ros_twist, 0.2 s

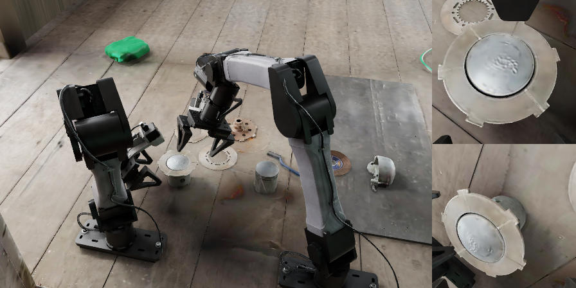R 243 115 95, -25 36 -90, 45 -78 -43, 91. L 183 217 54, 41 -62 -68, -83 -56 1, 81. Camera -506 -101 787, 74 16 -66, 22 -98 0

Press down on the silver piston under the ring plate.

right_twist: {linear: {x: 0.000, y: 0.001, z: -0.002}, angular: {x: 0.00, y: 0.00, z: 0.00}}
right_gripper: {position: 0.092}
left_twist: {linear: {x: 0.000, y: 0.000, z: 0.000}, angular: {x: 0.00, y: 0.00, z: 0.00}}
left_gripper: {position: 0.080}
